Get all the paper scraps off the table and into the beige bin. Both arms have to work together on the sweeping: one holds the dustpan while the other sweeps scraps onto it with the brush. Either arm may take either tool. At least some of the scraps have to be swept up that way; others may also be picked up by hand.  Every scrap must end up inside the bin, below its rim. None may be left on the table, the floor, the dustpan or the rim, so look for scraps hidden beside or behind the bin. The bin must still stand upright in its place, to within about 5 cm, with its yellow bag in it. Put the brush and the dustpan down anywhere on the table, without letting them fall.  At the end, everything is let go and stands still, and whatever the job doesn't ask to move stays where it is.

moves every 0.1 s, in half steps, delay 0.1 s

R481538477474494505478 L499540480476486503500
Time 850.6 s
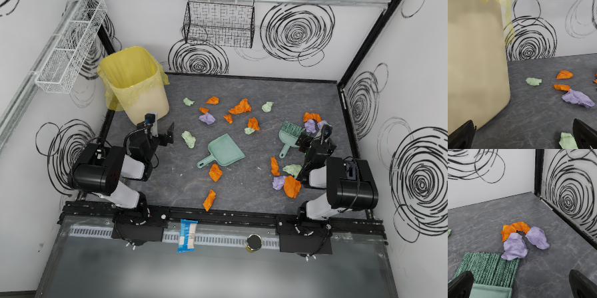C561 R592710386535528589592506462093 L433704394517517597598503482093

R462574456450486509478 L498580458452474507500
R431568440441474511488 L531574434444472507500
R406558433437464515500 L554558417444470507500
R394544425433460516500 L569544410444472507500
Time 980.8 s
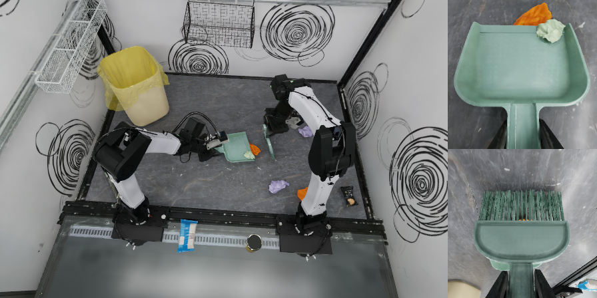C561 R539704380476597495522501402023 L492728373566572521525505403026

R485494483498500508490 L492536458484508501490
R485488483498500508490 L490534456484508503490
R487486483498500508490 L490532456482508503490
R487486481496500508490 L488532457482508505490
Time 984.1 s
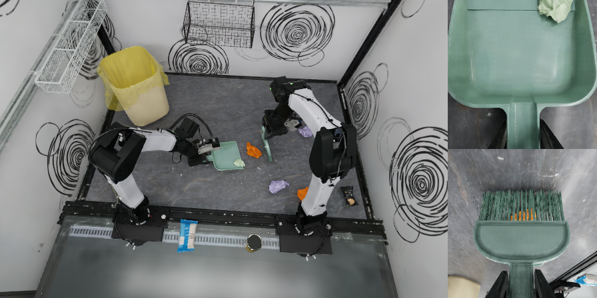C561 R537704378472596494522500402023 L480734365553585507521494402026

L509488528512498493490
L509486526512498493490
L509486526512498493490
L507486526512498493490
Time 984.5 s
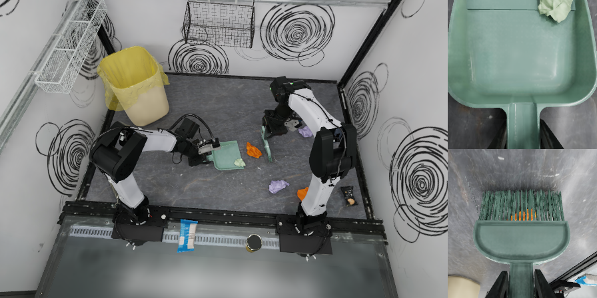C561 R537704378472596494522501402023 L480734366553584507521495402026

L507486526512496493490
L507486524510498493490
L507486522510498495490
L507486520508498496490
L507488516506498498490
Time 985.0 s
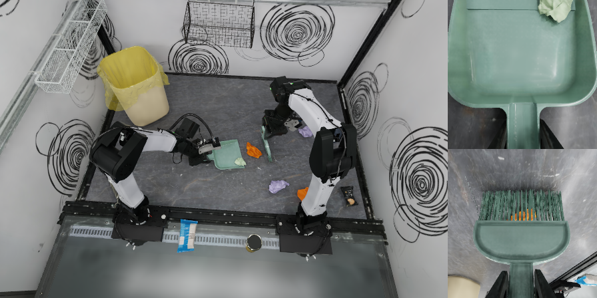C561 R537704378472596494522501402023 L481734367554583509521497402026

L503490512
L503492510
L502492508
L502492508
L502492506
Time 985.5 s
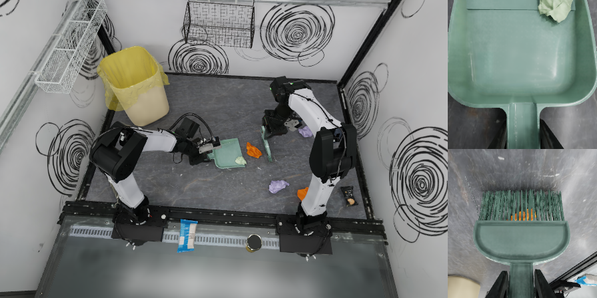C561 R537704378472596494522501402023 L481734368555583510521498402026

L502494506
L500496502
hold
hold
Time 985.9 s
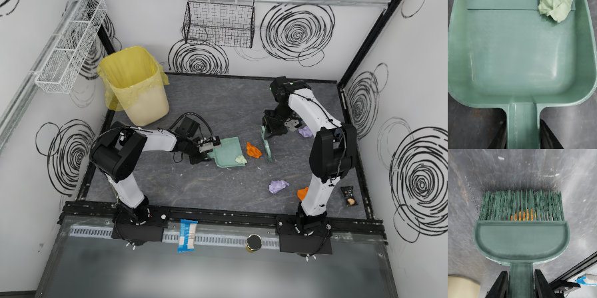C561 R537704378472596494522501402023 L481733369555583511521499402026

hold
L500502500500500498525
L500506500500500498525
L500506498500500500522
L500508496
L500506496500500498500
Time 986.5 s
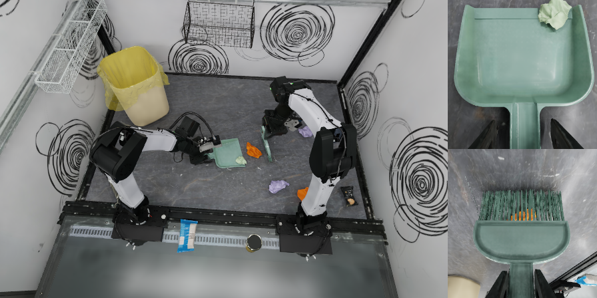C561 R537704378472596494522501402023 L482733369555582512521500402050

L504504500502502496500
L514492507505504486500
L523484511509506476500
L516484507510506461500
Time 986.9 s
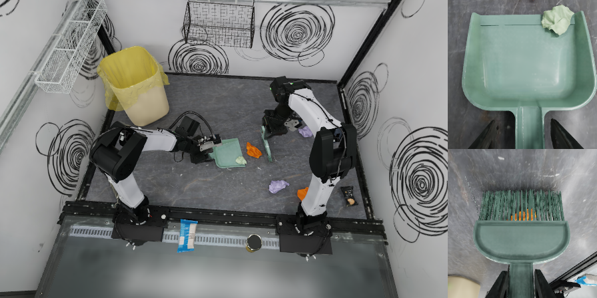C561 R537704378472596494522501402023 L483731372559579516522503402050

L508492500511506451500
L495510484505504452500
L497514478502504454500
L505518476500506464500
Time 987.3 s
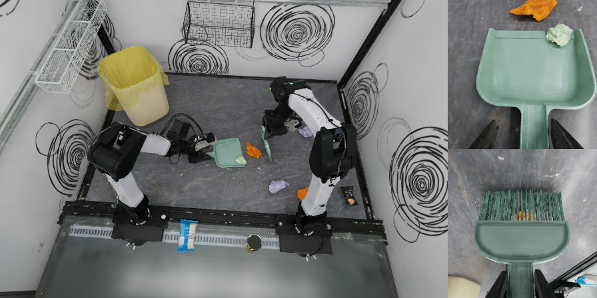C561 R537704378472596494522501402023 L482731373571567520524503403050

L507522472499508474500
L509512478499508482500
L507508482499508488500
L503506482498506492500
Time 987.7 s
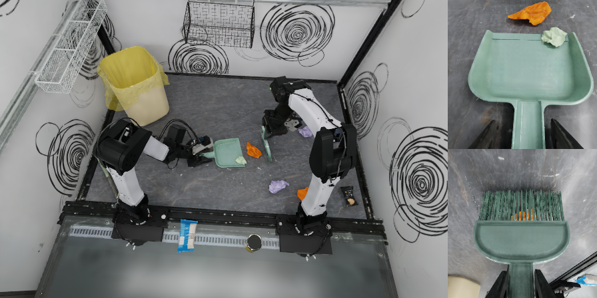C561 R537704378472596494522501402023 L482733371578559520524502403050

L501510480496506494500
L499514476492506496500
L497518474492506496500
L497516478492504498500
